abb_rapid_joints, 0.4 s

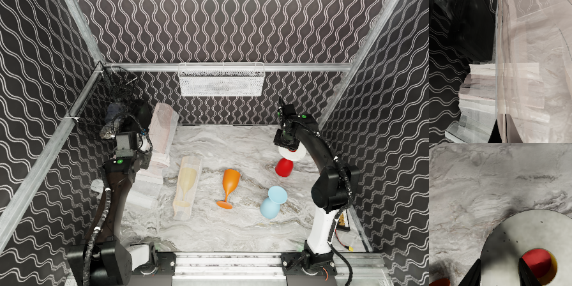R joints 10 114 111 -69 12 32, 451 -263 183, 34 -15 -93, -41 -91 1, 42. L joints 5 71 66 -38 -6 22, 355 359 244, 70 17 -70, -10 -94 -33, 2. Camera -120 56 908, 63 0 -78, 0 -100 0
T_ROB_R: MoveAbsJ [10.4,114.2,111.2,-68.5,12.3,31.5], vmax, fine, tool0;
T_ROB_R: g_MoveTo 42.4;
T_ROB_L: MoveAbsJ [5.4,71.3,65.6,-38.1,-5.6,22.0], vmax, fine, tool0;
T_ROB_L: g_MoveTo 2.0;

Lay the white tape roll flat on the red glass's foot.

T_ROB_R: MoveAbsJ [10.7,112.3,108.1,-66.5,13.5,32.6], vmax, fine, tool0;
T_ROB_R: g_MoveTo 0.0;
T_ROB_L: MoveAbsJ [10.6,79.1,62.3,-22.1,-0.7,26.4], vmax, fine, tool0;
T_ROB_L: g_MoveTo 0.0;
